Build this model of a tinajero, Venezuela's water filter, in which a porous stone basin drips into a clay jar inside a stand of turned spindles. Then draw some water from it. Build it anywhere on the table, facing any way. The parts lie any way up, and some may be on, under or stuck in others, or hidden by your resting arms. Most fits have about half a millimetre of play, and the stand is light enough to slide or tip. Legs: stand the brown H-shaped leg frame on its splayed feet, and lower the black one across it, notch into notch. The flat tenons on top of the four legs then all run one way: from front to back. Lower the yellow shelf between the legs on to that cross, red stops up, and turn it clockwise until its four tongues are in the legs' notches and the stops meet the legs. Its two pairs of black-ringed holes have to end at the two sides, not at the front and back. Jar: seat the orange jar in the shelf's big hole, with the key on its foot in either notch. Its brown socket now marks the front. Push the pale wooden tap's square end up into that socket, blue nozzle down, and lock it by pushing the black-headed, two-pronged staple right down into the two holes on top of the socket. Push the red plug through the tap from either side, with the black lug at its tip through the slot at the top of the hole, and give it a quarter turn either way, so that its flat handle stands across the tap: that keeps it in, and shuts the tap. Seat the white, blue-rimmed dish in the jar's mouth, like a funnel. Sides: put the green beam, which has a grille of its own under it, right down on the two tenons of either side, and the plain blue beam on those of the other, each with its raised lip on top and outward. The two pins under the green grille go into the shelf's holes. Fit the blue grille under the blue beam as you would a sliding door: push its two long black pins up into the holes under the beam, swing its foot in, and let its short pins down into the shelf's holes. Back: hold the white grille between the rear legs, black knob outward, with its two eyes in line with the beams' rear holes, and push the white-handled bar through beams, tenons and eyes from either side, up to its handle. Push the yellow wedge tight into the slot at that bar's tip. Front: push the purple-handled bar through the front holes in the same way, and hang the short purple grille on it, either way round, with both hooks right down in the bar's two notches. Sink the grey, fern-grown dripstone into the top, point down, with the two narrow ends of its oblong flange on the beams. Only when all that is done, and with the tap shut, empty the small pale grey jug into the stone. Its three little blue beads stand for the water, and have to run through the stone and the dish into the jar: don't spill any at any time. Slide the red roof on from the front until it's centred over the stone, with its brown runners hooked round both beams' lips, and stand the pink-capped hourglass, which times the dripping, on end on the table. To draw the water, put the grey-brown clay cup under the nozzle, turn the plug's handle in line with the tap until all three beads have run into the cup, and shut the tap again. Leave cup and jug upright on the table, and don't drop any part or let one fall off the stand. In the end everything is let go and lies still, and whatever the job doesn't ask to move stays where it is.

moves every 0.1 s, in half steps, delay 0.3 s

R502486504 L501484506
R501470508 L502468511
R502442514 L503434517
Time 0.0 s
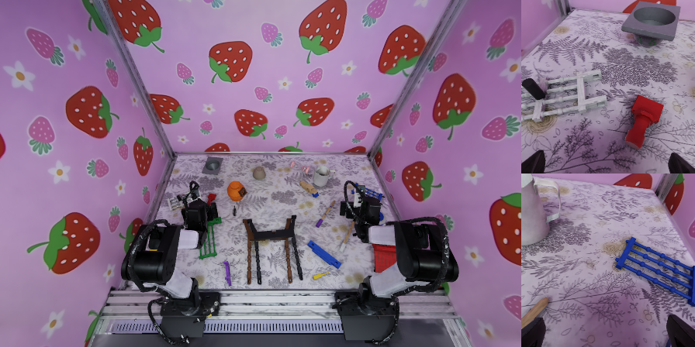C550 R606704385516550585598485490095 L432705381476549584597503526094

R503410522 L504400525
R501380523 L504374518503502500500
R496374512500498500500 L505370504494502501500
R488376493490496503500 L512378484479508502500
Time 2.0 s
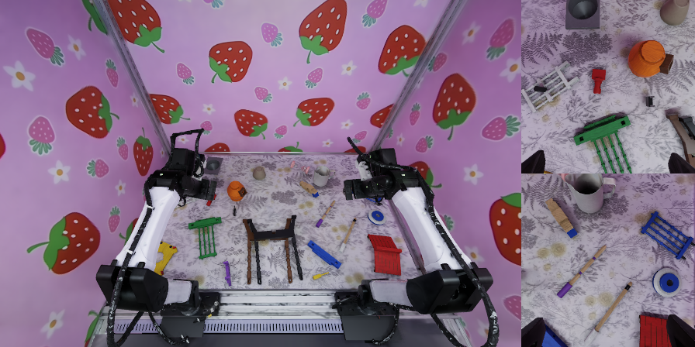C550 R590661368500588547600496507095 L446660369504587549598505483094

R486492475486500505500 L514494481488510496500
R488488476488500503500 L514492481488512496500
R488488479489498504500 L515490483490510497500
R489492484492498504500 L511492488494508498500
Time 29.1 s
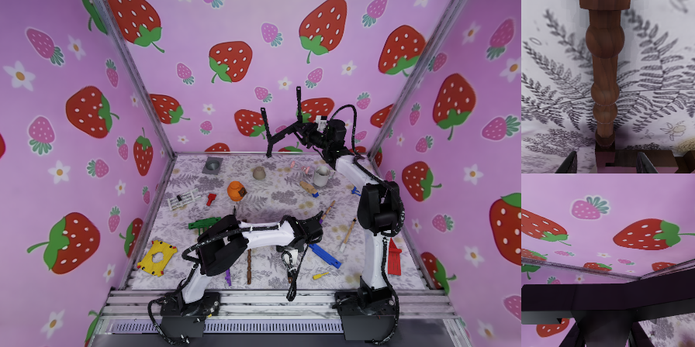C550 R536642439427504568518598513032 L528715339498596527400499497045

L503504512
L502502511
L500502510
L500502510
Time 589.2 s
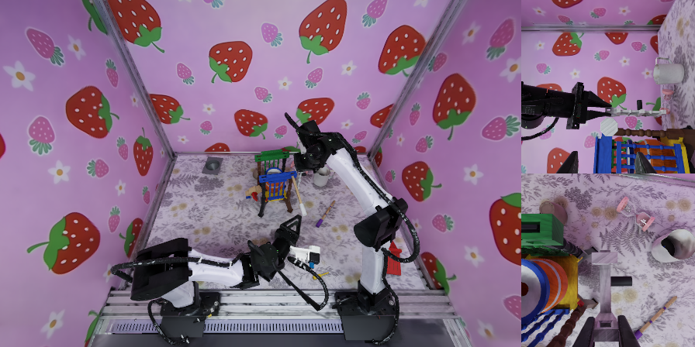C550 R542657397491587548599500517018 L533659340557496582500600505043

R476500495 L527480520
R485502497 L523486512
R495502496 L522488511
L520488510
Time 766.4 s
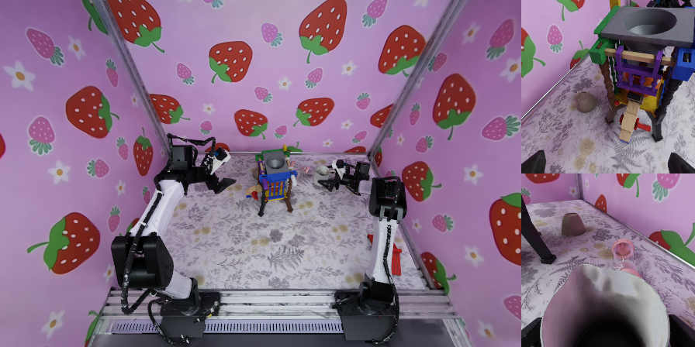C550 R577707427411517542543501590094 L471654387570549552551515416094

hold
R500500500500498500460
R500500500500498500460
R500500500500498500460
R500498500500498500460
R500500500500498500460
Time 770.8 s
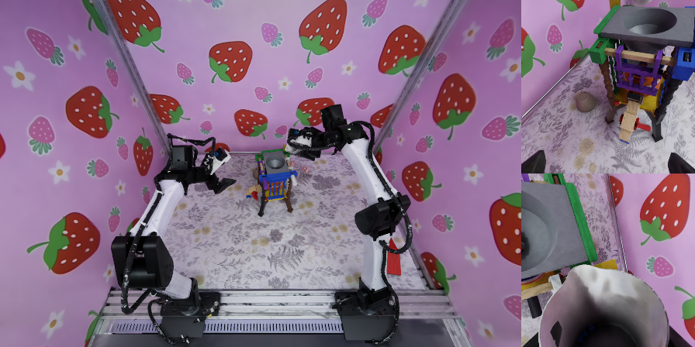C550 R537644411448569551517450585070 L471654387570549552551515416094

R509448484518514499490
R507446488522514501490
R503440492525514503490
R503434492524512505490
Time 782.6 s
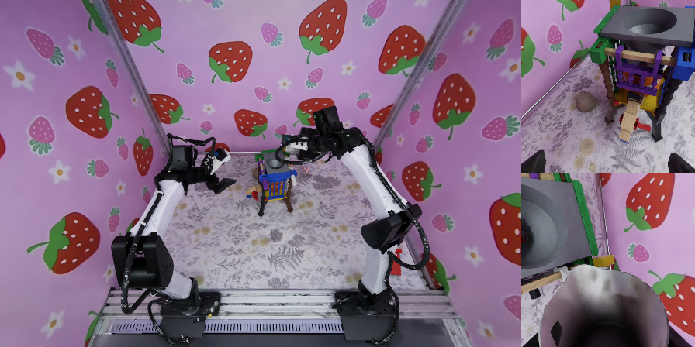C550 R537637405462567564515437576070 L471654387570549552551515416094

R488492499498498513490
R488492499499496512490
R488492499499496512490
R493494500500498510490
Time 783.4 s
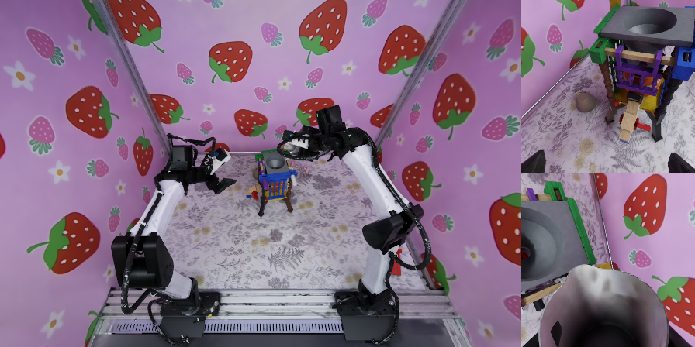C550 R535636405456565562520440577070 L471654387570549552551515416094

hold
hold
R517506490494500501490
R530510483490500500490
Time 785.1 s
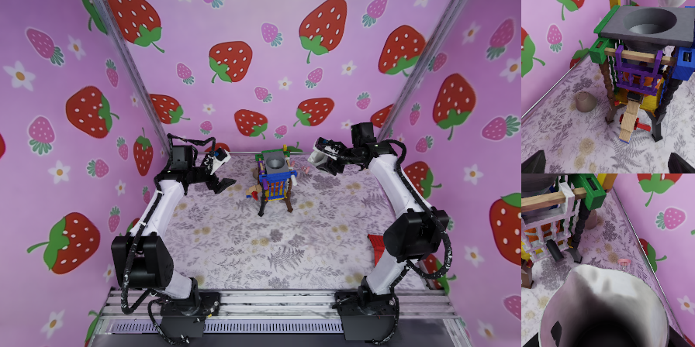C550 R562655402445566552541467585070 L471654387570549552551515416094

R538554540498512533490
R537558544498512533490
R523548537497508525490
R523562539497508525490
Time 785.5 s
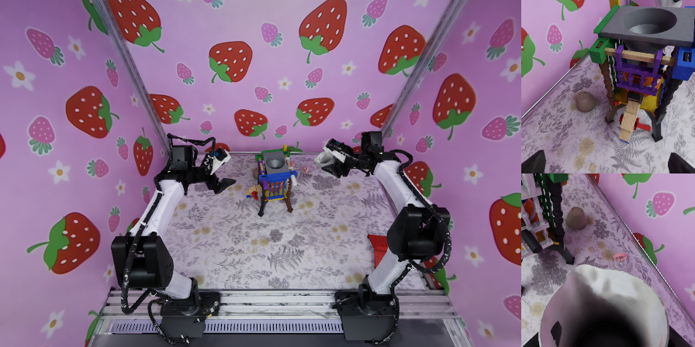C550 R571662407441557557553475581070 L471654387570549552551515416094

R528568540497510525490
R538580546497512528490
R533572537495510521490
R532570538496510522490
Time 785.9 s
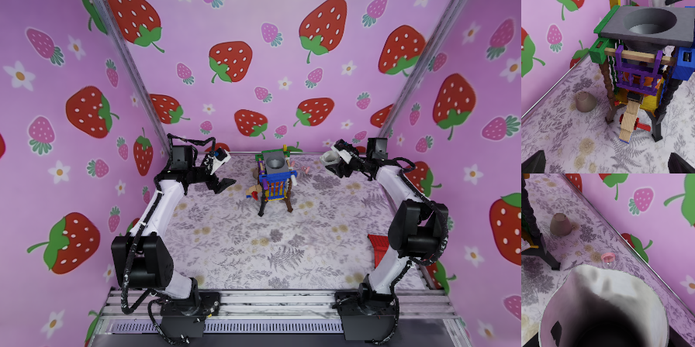C550 R576667412439549562561479576070 L471654387570549552551515416094

R530568537501510523490
R536578542503514527490
R531574533499512522490
R531576533502512521490
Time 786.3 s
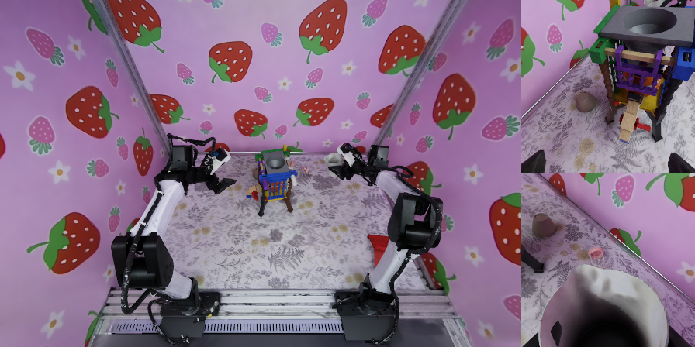C550 R583675418440542568569485571070 L471654387570549552551515416094

R530568534506512522490
R532572534508514523490
R528568526503512520490
R522560521504512518490
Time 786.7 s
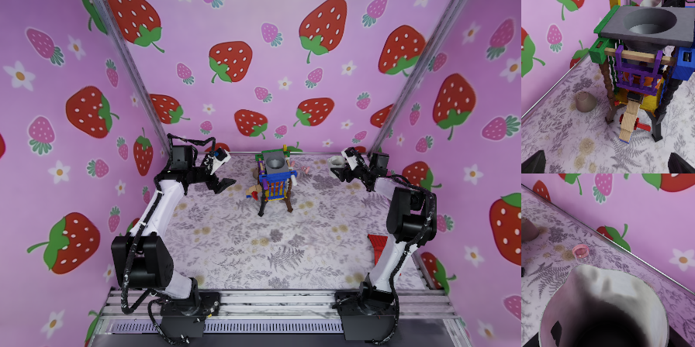C550 R589684423442535574576490564070 L471654387570549552551515416094

R514548518508510516490
R514550515508508513490
R513554512503508512490
R513550509502508511490
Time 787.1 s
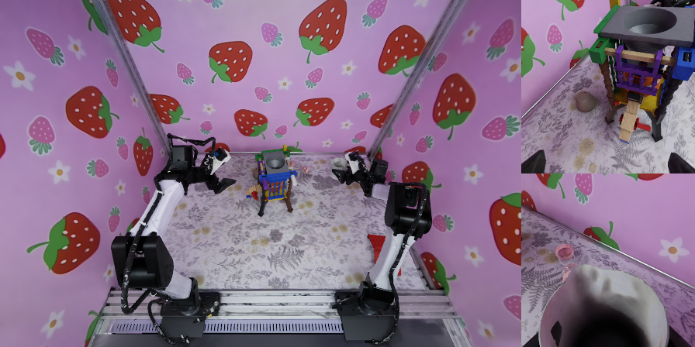C550 R594690426445527579581495559070 L471654387570549552551515416094

R508548506500506510490
R505548504500506507490
R505552504498506506490
R504556501497506508490
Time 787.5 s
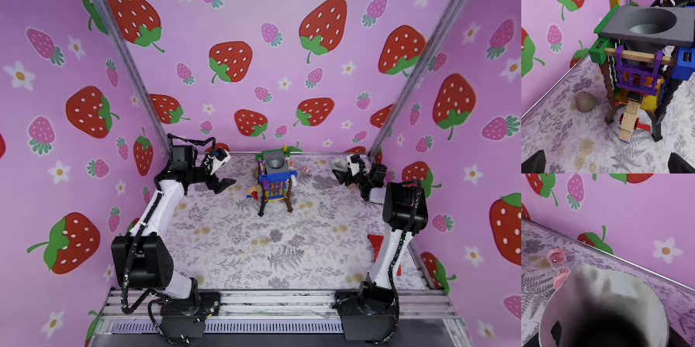C550 R595693428446520582583497556070 L471654387570549552551515416094

R503558502495508506490
R504552501494506505490
R504546501493506502490
R503542502493504502490
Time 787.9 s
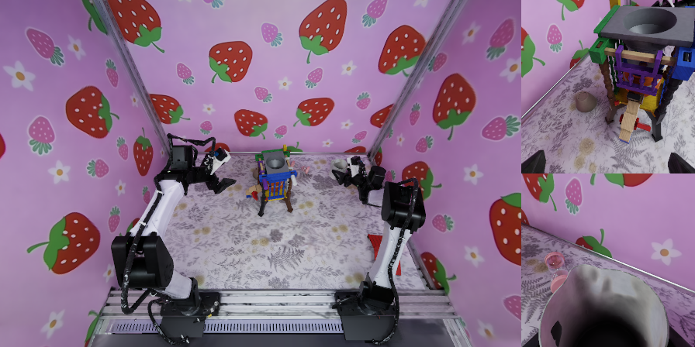C550 R595695428446516583584498555070 L471654387570549552551515416094

R504542501493504502490
R503546500492504501490
R503546500492504501490
R503542500492504501490
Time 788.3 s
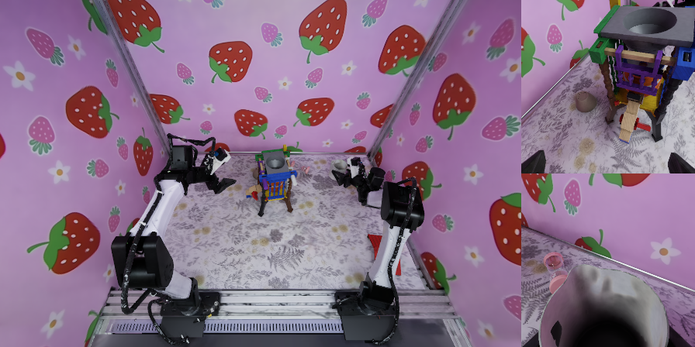C550 R595695428446515583584498554070 L471654387570549552551515416094

R501526498494504501490
R500508500
hold
R499496502
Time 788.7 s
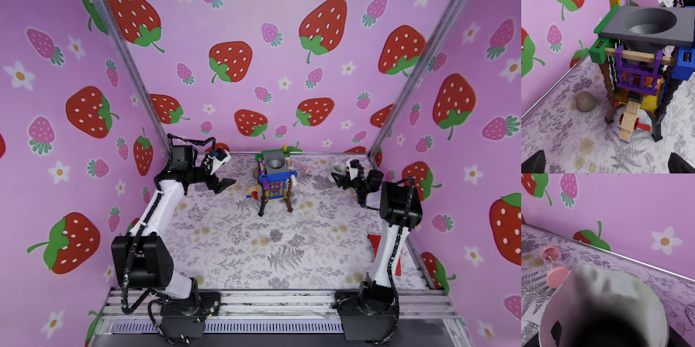C550 R596701428448518583585501553070 L471654387570549552551515416094

R497496500
hold
hold
R500506500
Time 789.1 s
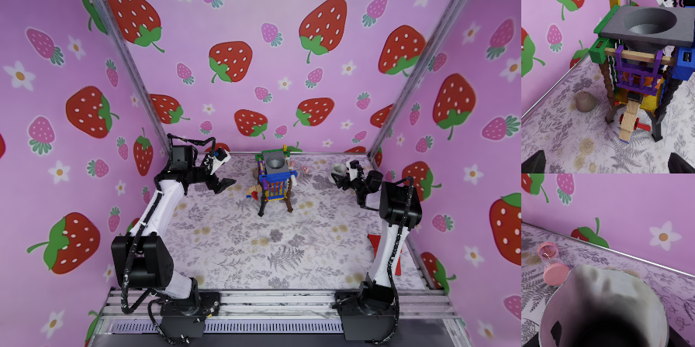C550 R596702428449518584585500552070 L471654387570549552551515416094

R502516501
R500516500
R500522500
R500520500
R500516500
R499516502
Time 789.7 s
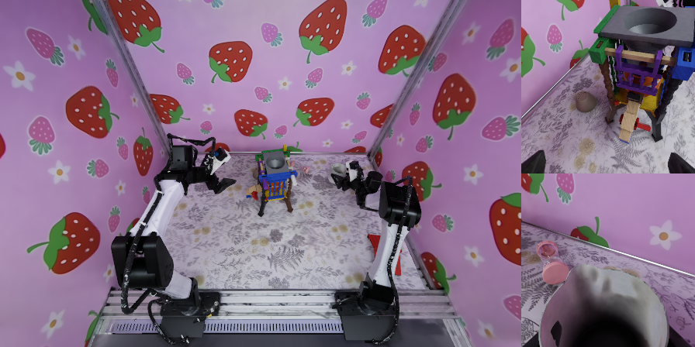C550 R596703428449518584585500552070 L471654387570549552551515416094

R499514502
R499514502
R499514502
R499510502
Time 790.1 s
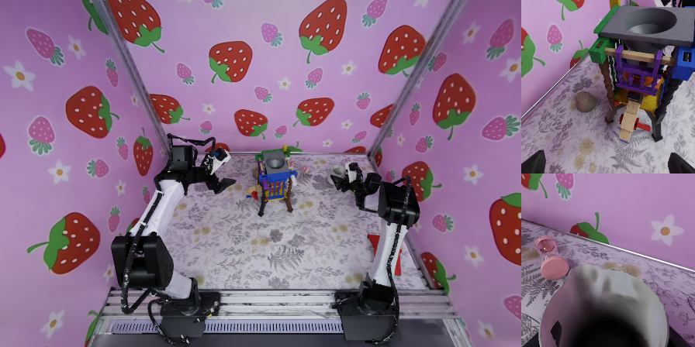C550 R596706428449518584585500552070 L471654387570549552551515416094

R500506503
R500504503
R500504503
hold
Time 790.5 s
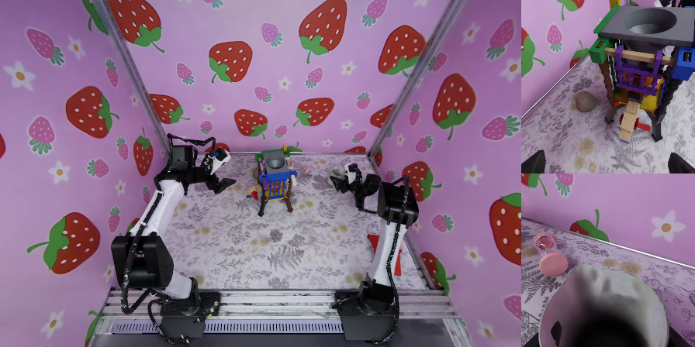C550 R596707428449518584585500552070 L471654387570549552551515416094

R499504502
hold
hold
hold
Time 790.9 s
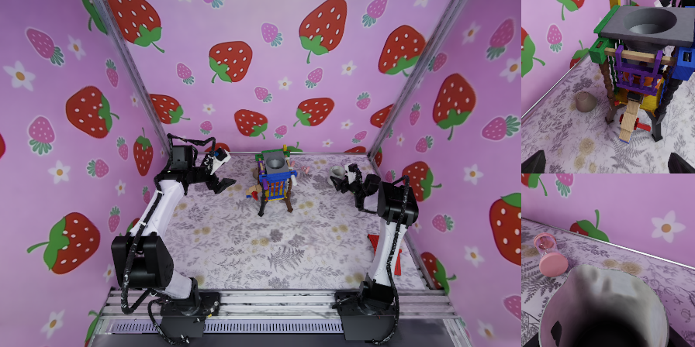C550 R596707428449518584585500552070 L471654387570549552551515416094

hold
hold
hold
hold
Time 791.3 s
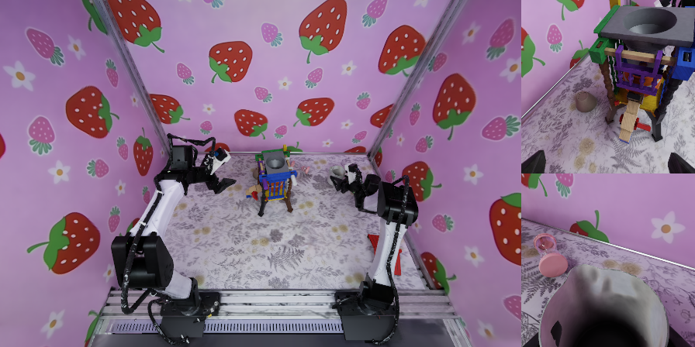C550 R596707428449517584585500552070 L471654387570549552551515416094

R501502498
R501500498
R501500498500500500525
R500500500500500500525
R500500500500500500522
hold
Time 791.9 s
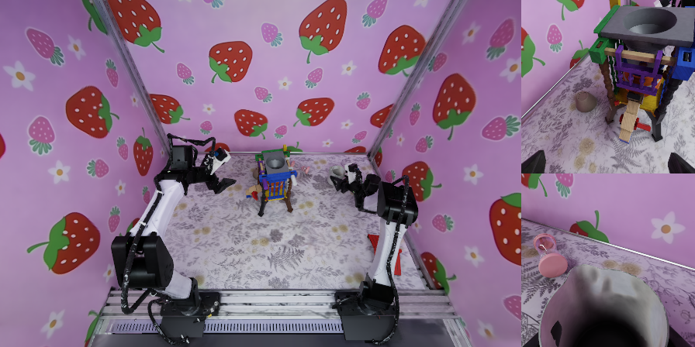C550 R596707428449517584585500552072 L471654387570549552551515416094

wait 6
R504498491
R510498483
R515496473
R519494467
R520486465
R518472469505498496500
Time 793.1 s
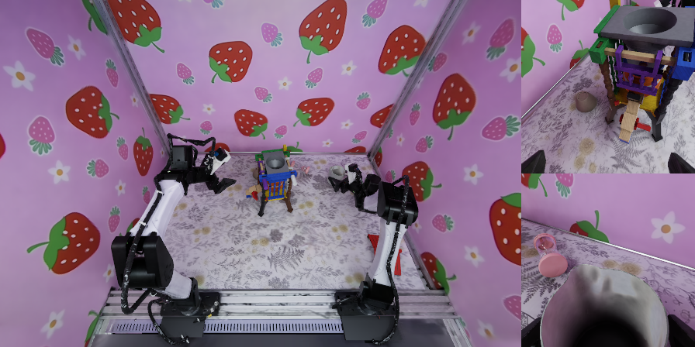C550 R597708427449518584585501552093 L471654387570549552551515416094

R519460464508498496500
R521450461511498496500
R526446452511498496500
R530446445511498496500
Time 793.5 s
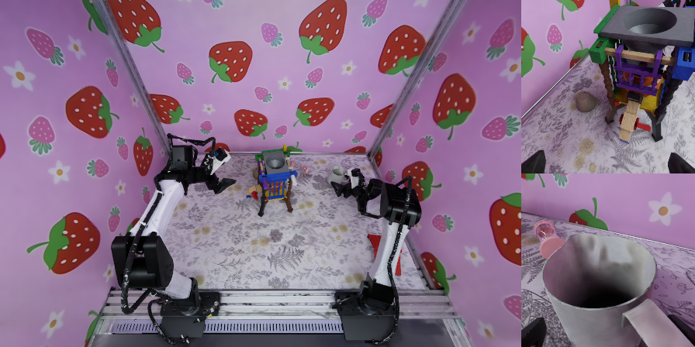C550 R600711422449521584586504551093 L471654387570549552551515416094

R534444443509496494460
R536440444509496494460
R532434459503498482469
R525434469497500473489
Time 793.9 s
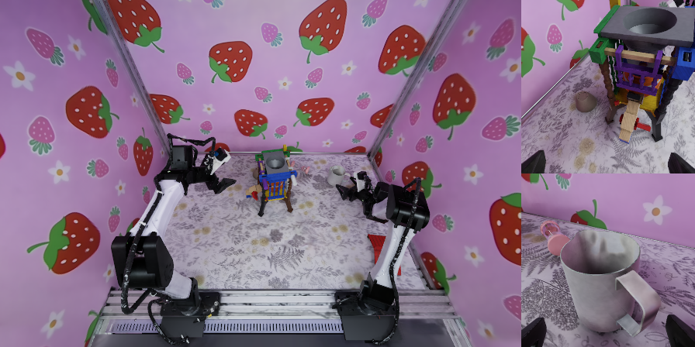C550 R605708415450520584586503550075 L471654387570549552551515416094

R506442475487500463494
R493456475481502459500
R490476470472504457500
R487488463467504453500
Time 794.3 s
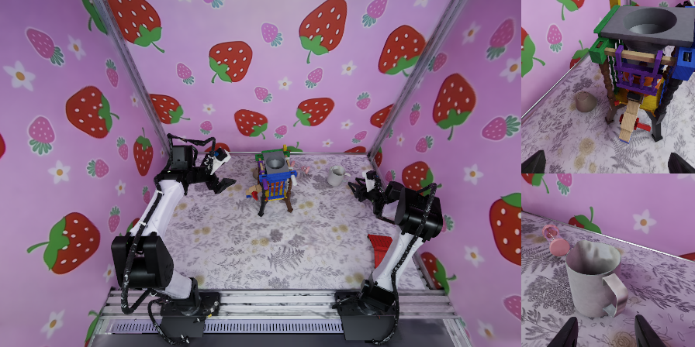C550 R610697410452523585586494550044 L471654387570549552551515416094

R480498453464500454500
R480500443463498453500
R483504433462496454500
R483504425462494454500
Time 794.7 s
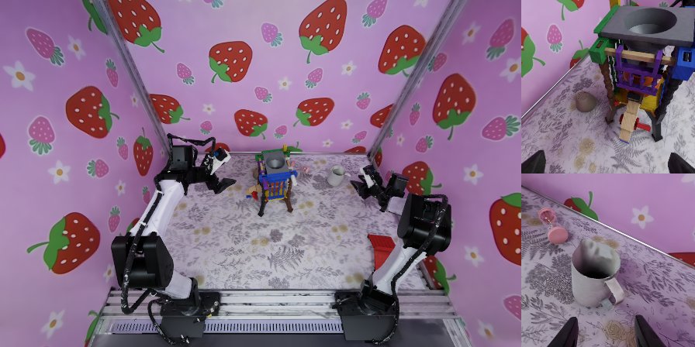C550 R609693407461542582584481551044 L471654387570549552551515416094

R483504418460492456500
R485502412460490456500
R486502408462486457500
R490500403462484457500
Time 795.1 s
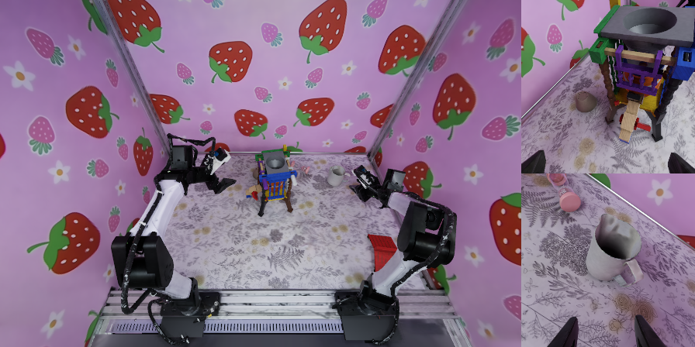C550 R606693399470563571578473557044 L471654387570549552551515416094

R493500398462484457500
R494498396462482457500
R497496393461482459500
R501494391461480459500
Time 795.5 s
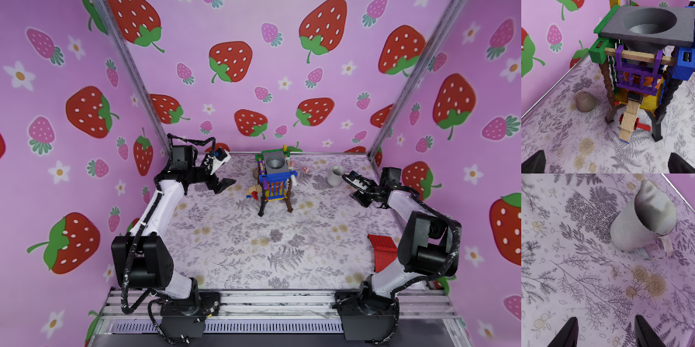C550 R604694387479580557568470567044 L471654387570549552551515416094

R505492389462480460500
R507492386462478460500
R513490385462478460500
R514492383460476460500
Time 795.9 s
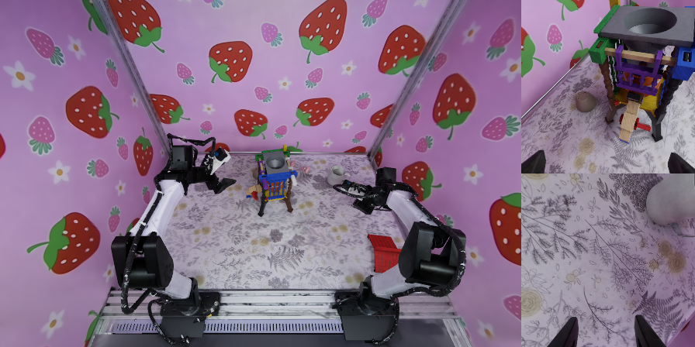C550 R603694374491591540555471578044 L471654387570549552551515416094

R519494383458476462500
R522496379457476461500
R526496380458476462500
R530496378457476461500
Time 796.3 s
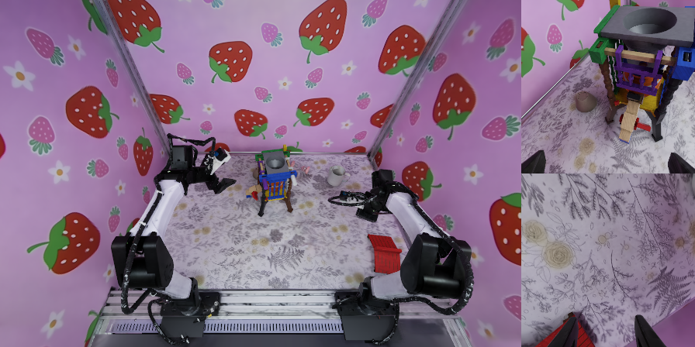C550 R604693362505597525541475588044 L471654387570549552551515416094

R535502379457476461500
R537506383457476464500
R528506404464482471500
R528508419471484476500
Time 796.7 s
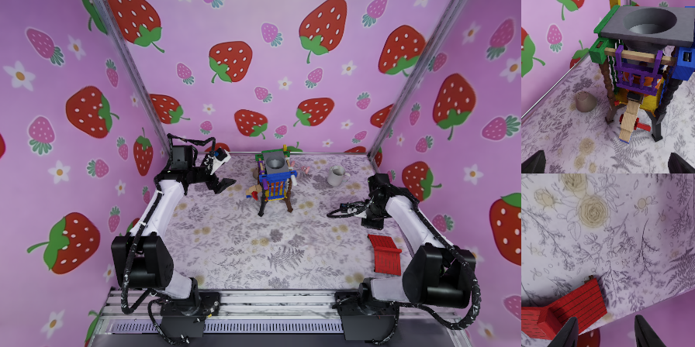C550 R608692350520597512527482595044 L471654387570549552551515416094

R525508429475488479500
R525510432477488483500
R523508438479490485500
R518504449483492490500
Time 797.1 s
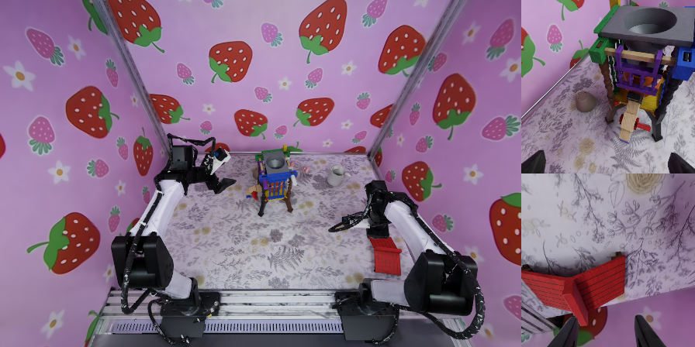C550 R611694341531595503519491598044 L471654387570549552551515416094

R514506453484494491500
R512508457488496493500
R513512455488498493500
R514512458489498494500
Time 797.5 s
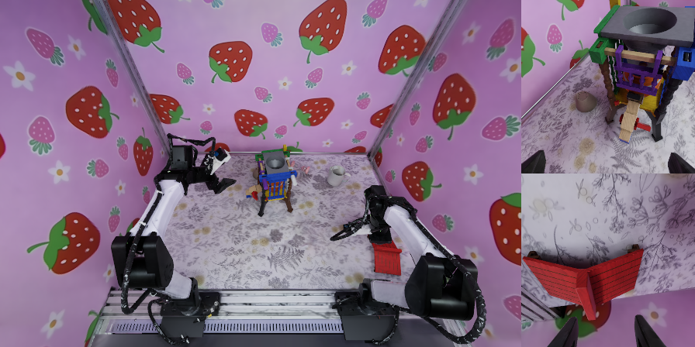C550 R613695338535594500515495599044 L471654387570549552551515416094

R514512461492498494500
R512508464492496494500
R508504469492496494500
R506500472492498497500
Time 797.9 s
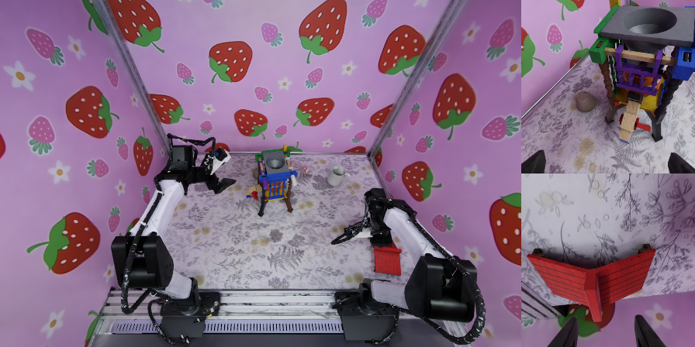C550 R614697335537593498514497599044 L471654387570549552551515416094

R506500472492498497500
R504500471492498497500
R504500471492498497500
R505498474492500497500
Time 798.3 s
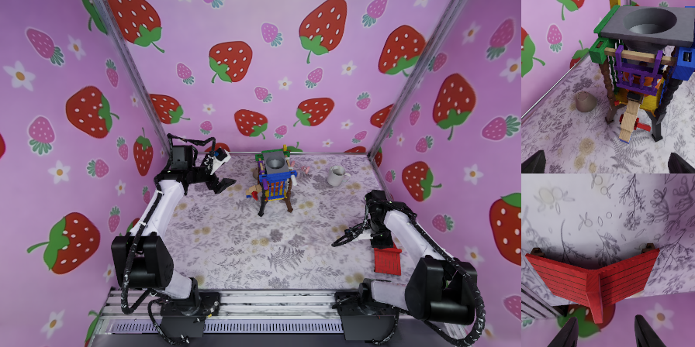C550 R615698335537593498514496599044 L471654387570549552551515416094

R503498480491500498500
R502500484493500500500
R500500490
R501500496
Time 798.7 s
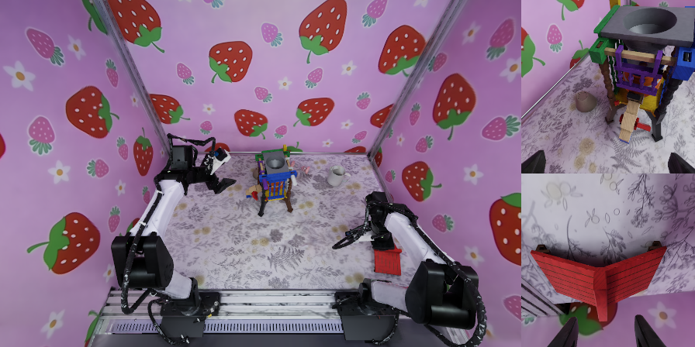C550 R616698332539592497513498599044 L471654387570549552551515416094

hold
hold
hold
hold
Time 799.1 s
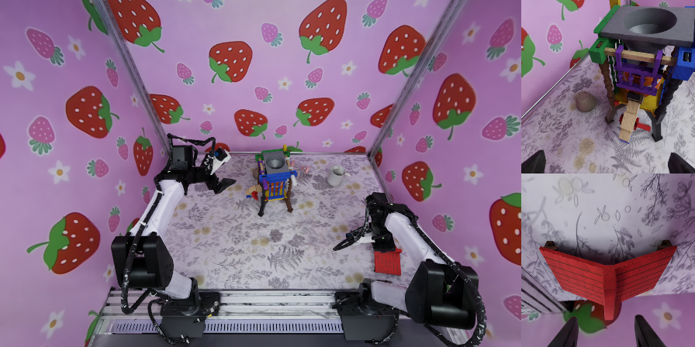C550 R616698331539592495513500599044 L471654387570549552551515416094

R503508502
R508516503
R511524506
R512526511
R511528516
R511530516
R507522515
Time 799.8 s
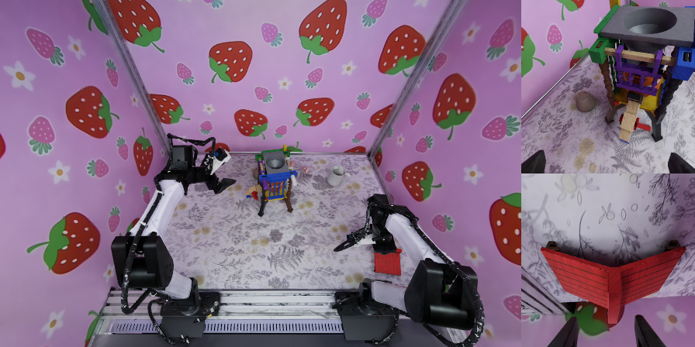C550 R617700330539592493514501599044 L471654387570549552551515416094

R506520512
R505518514
R507522510
R507522510
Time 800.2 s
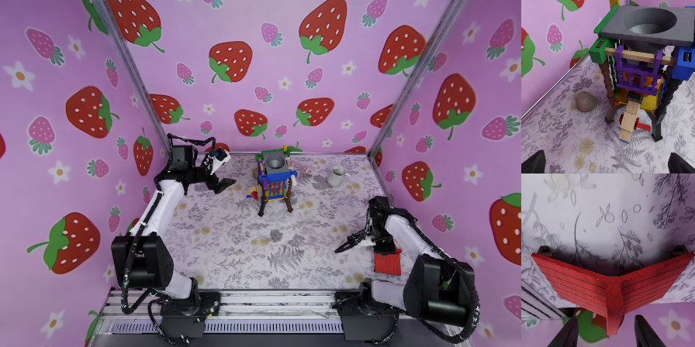C550 R618703330539592494513501599044 L471654387570549552551515416094

R507522510
R507522510
R504518511
R503512510
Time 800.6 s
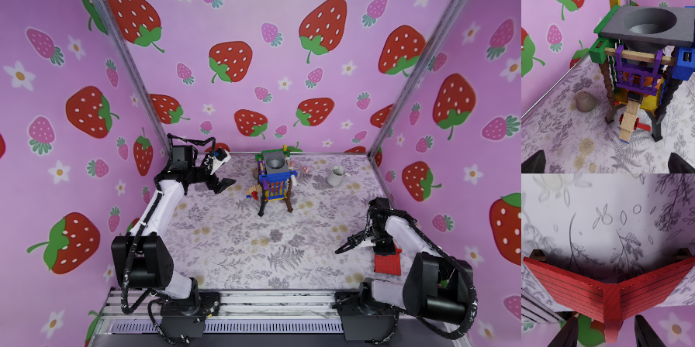C550 R619706330539592494514501599044 L471654387570549552551515416094

R500508510
R500506507
R500506507
R500506507
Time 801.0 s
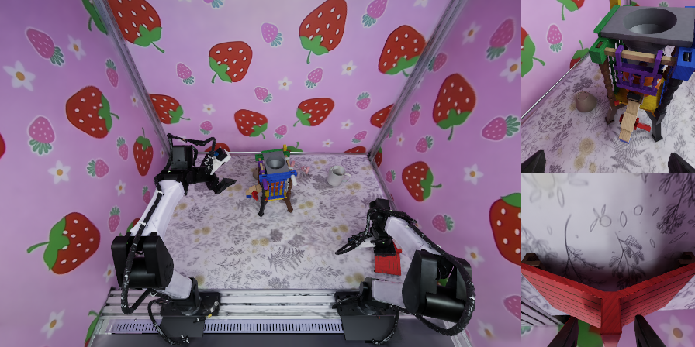C550 R620707331539592494513501599044 L471654387570549552551515416094

R499506504
R499504504
hold
R499502502500500500460
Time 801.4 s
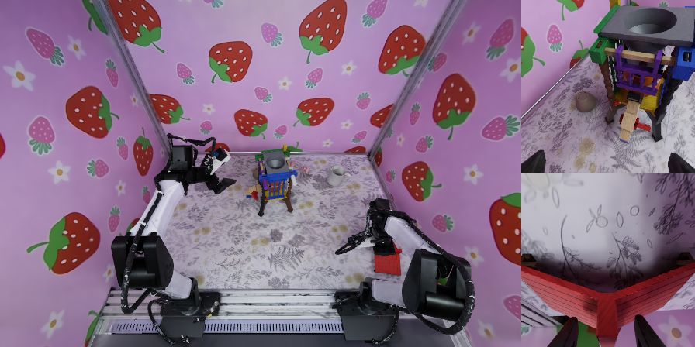C550 R620708331539592495513500599044 L471654387570549552551515416094

R499500502500500500460
R499500502500500500477
R498500499500500500489
R498500499500500500489
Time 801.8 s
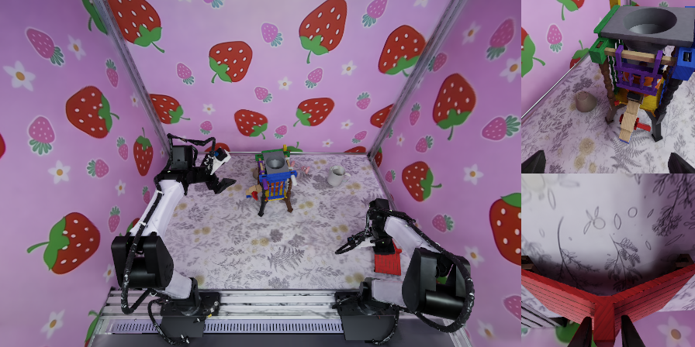C550 R620708331539592495513500599012 L471654387570549552551515416094

R498500499500500500489
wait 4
R500482500
R501466498
R504448495
R508432496
R508438489510510503490
R508452476515518506490
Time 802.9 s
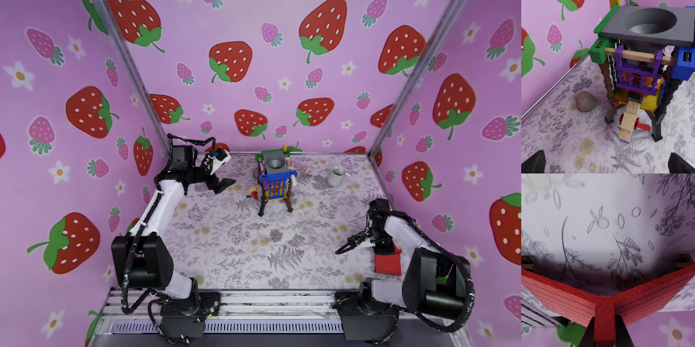C550 R620706330538592493513502599012 L471654387570549552551515416094

R483466480519524511490
R459470495524528515490
R438474507526534519490
R428474514528540523490
